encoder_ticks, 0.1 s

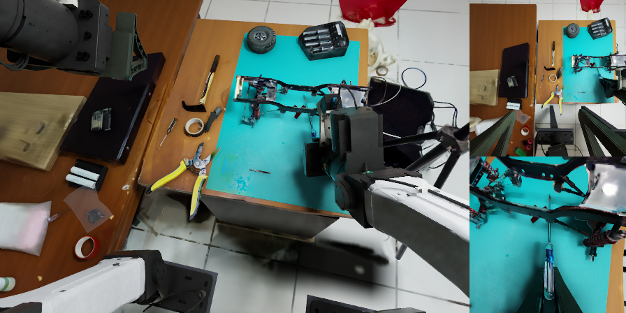R joints 19 89 30 8 -2 3, 329 -72 14, 60 24 -77, 30 -95 -6, 14. L joints 13 77 98 -85 5 11, 271 238 301, 46 2 -89, 2 -100 -1, 92. Camera 62 -2 559, 36 17 -92, 21 -97 -10
2261,3060,2393,2144,2029,2082,14,2199,2921,3167,1085,2108,2173,92

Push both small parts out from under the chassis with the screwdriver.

2207,3054,2385,2131,1957,1938,0,2199,2921,3167,1085,2108,2173,92
